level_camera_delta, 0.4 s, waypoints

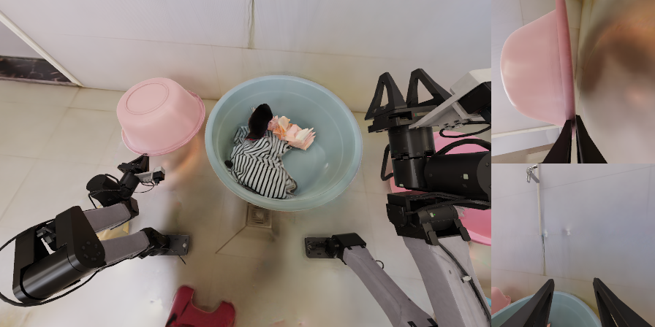R 278 232 254, -11 -35 93, 99 0 12, 57. L -403 614 269, 17 22 96, 5 97 -24, 7. Camera 728, -1 93 37, 100 1 0

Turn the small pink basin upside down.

R500504503498500500501 L503536506502495509493
